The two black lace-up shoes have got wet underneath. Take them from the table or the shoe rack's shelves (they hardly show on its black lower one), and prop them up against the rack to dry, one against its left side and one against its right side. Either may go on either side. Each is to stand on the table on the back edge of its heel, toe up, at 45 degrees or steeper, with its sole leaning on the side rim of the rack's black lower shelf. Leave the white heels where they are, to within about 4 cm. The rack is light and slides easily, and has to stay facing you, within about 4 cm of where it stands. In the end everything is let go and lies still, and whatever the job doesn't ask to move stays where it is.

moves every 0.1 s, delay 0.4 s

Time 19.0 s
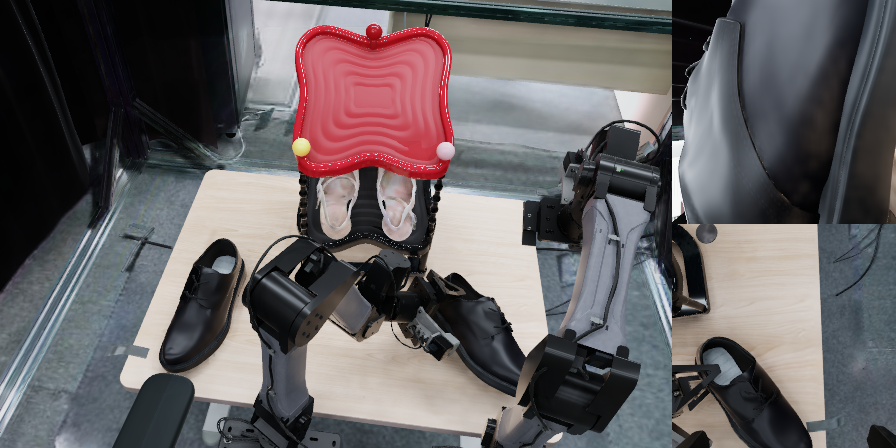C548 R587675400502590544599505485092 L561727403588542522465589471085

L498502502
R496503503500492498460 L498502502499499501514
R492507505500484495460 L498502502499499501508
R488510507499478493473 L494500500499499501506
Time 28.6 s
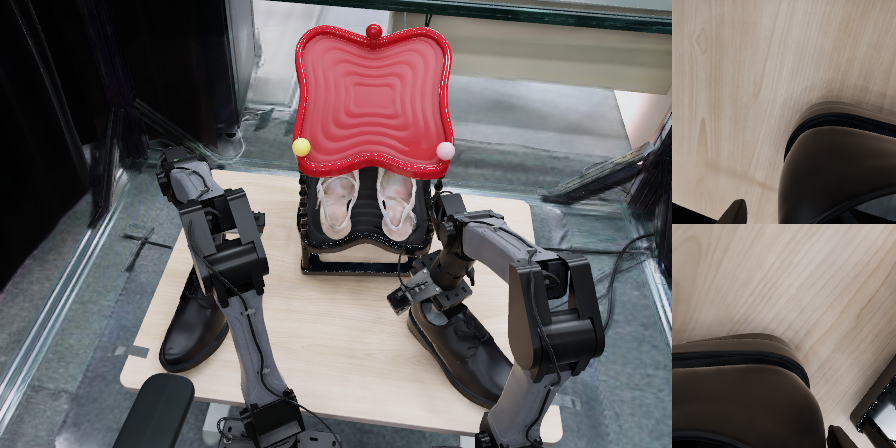C548 R551731409484598513451480585046 L446726443516596524508523403046

R496499509504501502500 L506509499
R496499509504501501500 L506509499
R496499507503501501500 L505507499
R497500504 L503504500
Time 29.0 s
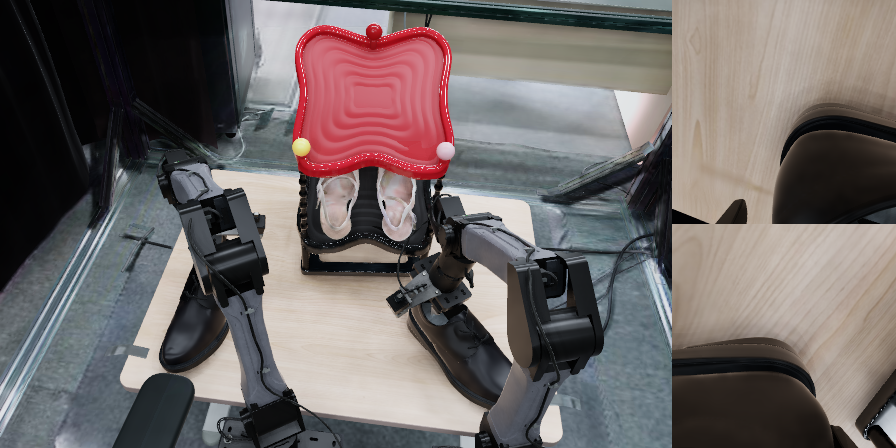C548 R551732408484598513451481585046 L446728443516596524508523403046

R498500502
hold
hold
hold
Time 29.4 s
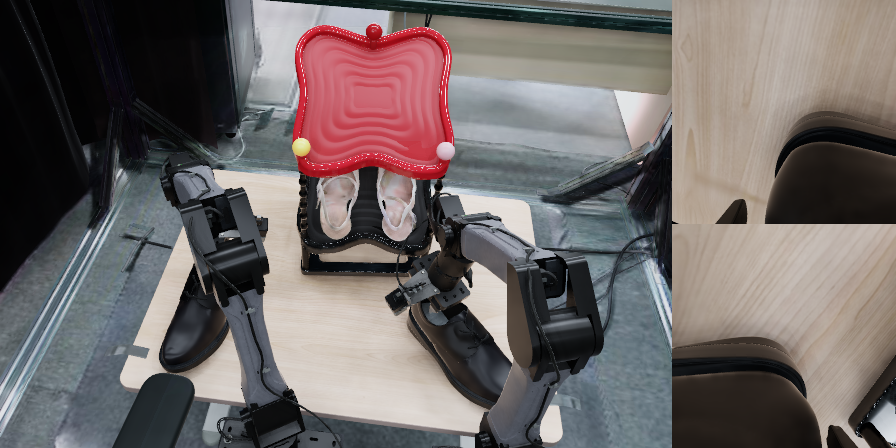C548 R551732410484597515452479585046 L448729442516596523507522403046

hold
R500501499499500500460 L500500499499500500460
R500501499499500500460 L500500499499500500460
R500501499500500500477 L500500500499500500477
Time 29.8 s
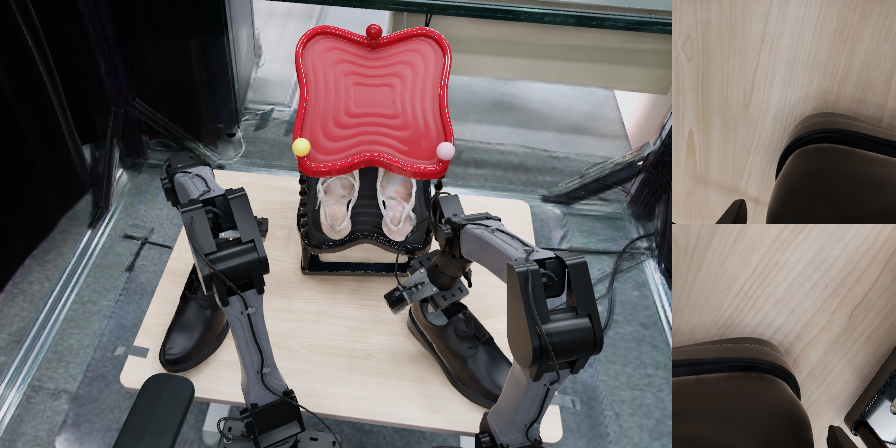C548 R550732410483597516452478585046 L448730442516596523507522403046

R503501498499500499483 L499501495497500501486
R503501498499500499483 L499501495497500501486
R503501498499500499483 L499501495497500501486
R502501498 L499501495497500501490
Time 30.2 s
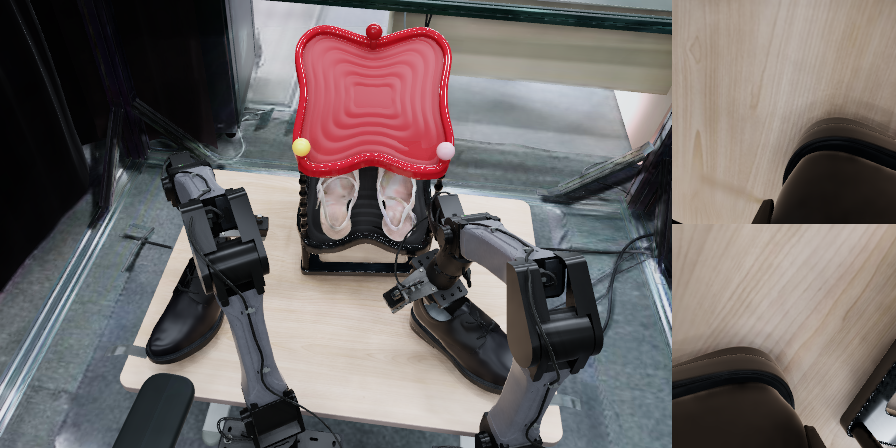C548 R550732411482597517453476585018 L448729444517595525507524403015

R503501498 L499501495497500501490
R502501498 L499501495497500501490
R502501498 L500500496
R502493498 L500492496
R502485498 L500485495
R501472498 L500472495
R501460498 L500460497
R501462502 L498462503503500501490
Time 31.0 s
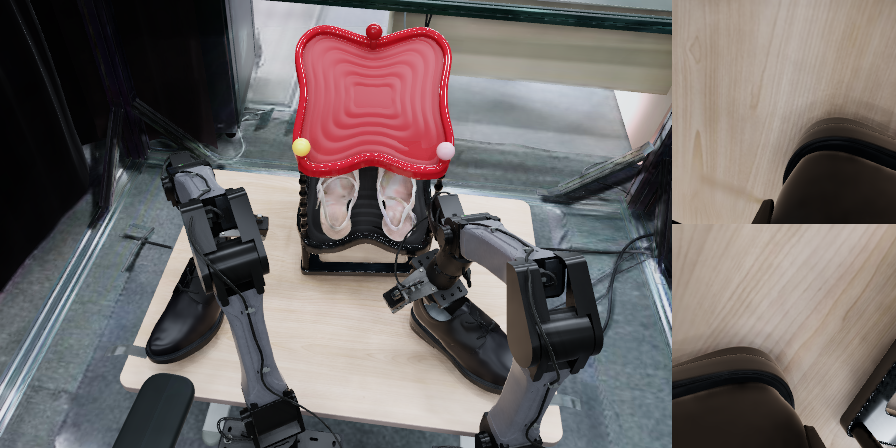C548 R550732411482597517453476585018 L448729444517596524507523403015

R501470503 L498471505504500501490
R501479500 L499482502504500501490
R501482500 L499485502504500501490
R501481502504500500490 L498485505505500501490
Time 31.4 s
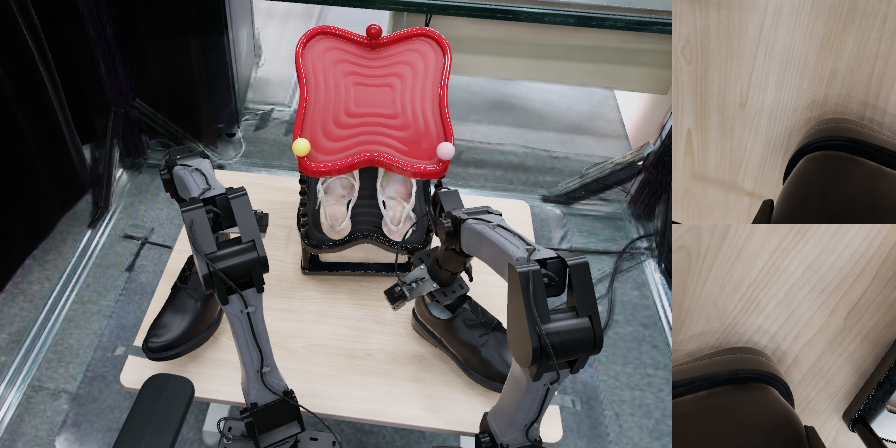C548 R550728410483598514452480586018 L448725441517597519508518402015

R500481504504500500490 L497485506506500502490
R500482505505500500490 L497485506506500502490
R500484504505500500490 L497486506506500502490
R501489502503500500490 L498486506506500502490
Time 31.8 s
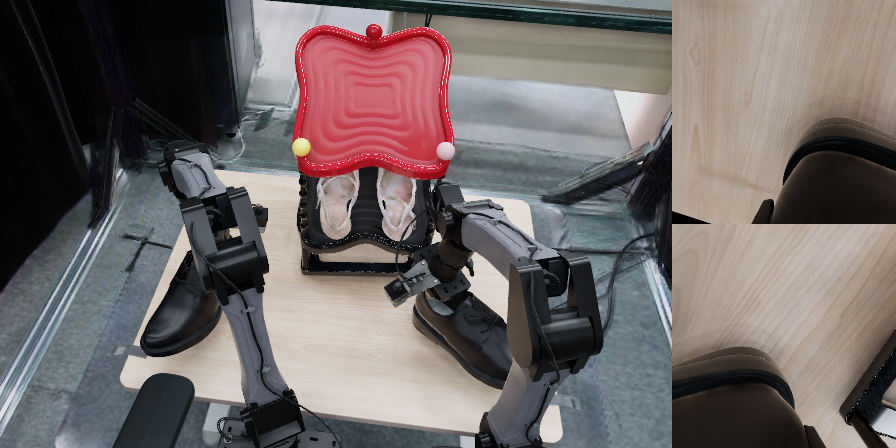C548 R550727409483598512452481586018 L448723441518597517508516402015

R501496501 L498487506505500501490
L498489505505500501490
R500502501 L499493505503500501490
R500502501 L501498502
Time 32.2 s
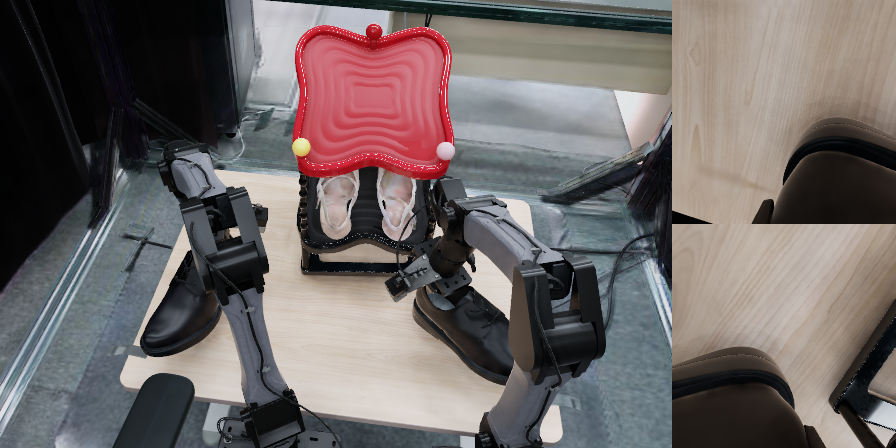C548 R550723410483597515453478585018 L448723441518597518508517402015

R500502501 L500501502
R500502501 L499502502
L500502502
L500502502
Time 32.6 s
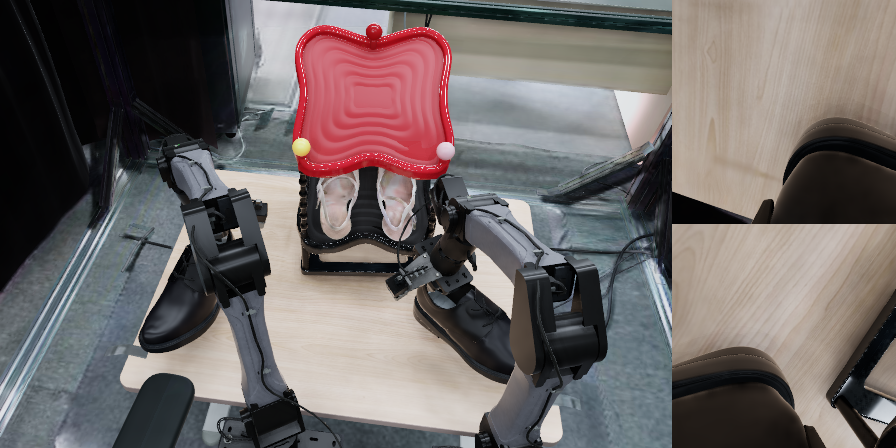C548 R550722410483597516452478585018 L448719442516596521507520402015

L500502502
hold
hold
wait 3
R514499505498508500490 L495500498498492500490
